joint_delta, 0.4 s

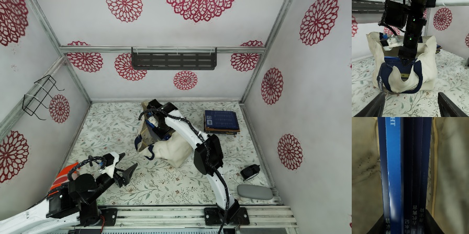R joints 40 126 124 -75 2 -6, 368 -4 144, 21 10 -97, 71 -70 8, 42. L joints -66 21 25 -14 -28 -6, 165 125 249, 78 -60 -15, -61 -79 1, 73. Camera -127 -68 881, 64 -1 -77, -1 -100 0

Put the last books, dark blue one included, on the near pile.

R450533689342374430458 L496500513469475498501
